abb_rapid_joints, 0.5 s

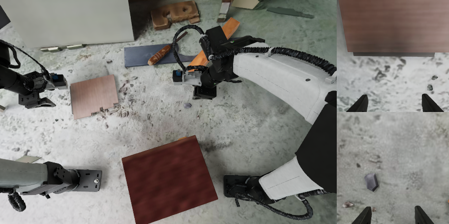R joints 24 110 77 -50 -17 -63, 325 -113 63, -1 31 -95, 100 -4 -2, 51. L joints 24 102 69 -58 7 97, 287 420 65, 2 -11 -99, -95 -30 1, 65. Camera 94 -28 597, 27 2 -96, 3 -100 -1
T_ROB_R: MoveAbsJ [24.0,110.3,76.8,-49.5,-16.5,-62.5], vmax, fine, tool0;
T_ROB_R: g_MoveTo 51.0;
T_ROB_L: MoveAbsJ [24.5,102.2,69.0,-58.3,6.7,97.2], vmax, fine, tool0;
T_ROB_L: g_MoveTo 64.6;

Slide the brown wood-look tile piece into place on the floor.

T_ROB_R: MoveAbsJ [25.4,108.9,74.8,-51.3,-24.2,-76.9], vmax, fine, tool0;
T_ROB_R: g_MoveTo 48.1;
T_ROB_L: MoveAbsJ [24.5,102.1,68.9,-58.6,6.7,97.2], vmax, fine, tool0;
T_ROB_L: g_MoveTo 65.2;
